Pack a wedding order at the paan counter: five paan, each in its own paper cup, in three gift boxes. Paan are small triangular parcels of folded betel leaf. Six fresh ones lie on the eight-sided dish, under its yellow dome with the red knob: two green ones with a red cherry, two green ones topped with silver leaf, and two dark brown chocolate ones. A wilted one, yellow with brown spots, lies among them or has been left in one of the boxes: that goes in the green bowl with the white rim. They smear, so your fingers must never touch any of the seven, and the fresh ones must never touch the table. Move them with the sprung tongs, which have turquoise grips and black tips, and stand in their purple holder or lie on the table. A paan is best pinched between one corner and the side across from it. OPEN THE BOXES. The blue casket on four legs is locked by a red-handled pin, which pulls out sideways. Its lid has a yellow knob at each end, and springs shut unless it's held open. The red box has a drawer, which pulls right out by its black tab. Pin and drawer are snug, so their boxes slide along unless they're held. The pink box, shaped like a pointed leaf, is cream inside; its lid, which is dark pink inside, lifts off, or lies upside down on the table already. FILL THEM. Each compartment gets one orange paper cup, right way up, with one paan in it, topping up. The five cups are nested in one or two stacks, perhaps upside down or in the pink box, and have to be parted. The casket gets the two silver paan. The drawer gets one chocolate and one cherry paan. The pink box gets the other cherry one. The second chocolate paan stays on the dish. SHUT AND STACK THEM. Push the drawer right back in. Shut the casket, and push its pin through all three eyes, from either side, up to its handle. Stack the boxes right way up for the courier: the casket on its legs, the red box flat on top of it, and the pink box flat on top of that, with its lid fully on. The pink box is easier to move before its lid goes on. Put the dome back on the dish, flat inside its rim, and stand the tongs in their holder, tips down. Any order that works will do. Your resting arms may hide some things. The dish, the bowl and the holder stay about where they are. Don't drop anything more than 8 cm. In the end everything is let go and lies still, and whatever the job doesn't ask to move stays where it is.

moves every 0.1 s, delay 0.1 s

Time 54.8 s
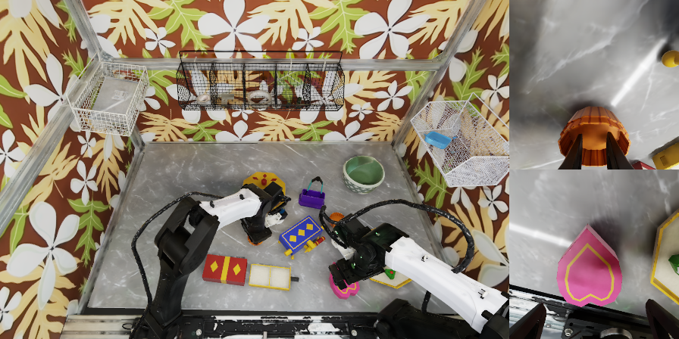C551 R567708309502600499594499535091 L499721346499600501550501413023

L500502500500501500523
L500502499499501500513
L499502499499500501507
L499502499499500501507
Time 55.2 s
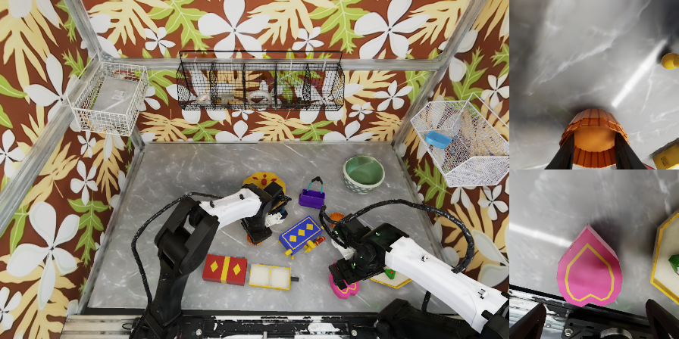C551 R567708309502600499594499535091 L499720347499600501549502413038

L499502499499500501507
L499502499499500501507
L499502499499500501507
L499502499499500500507
L499502499499500500507
L499502499499500500507
L499502499499500501507
L499502499499500501507
L499502499499500501507
L499502499500500500507
L499502499500500500507
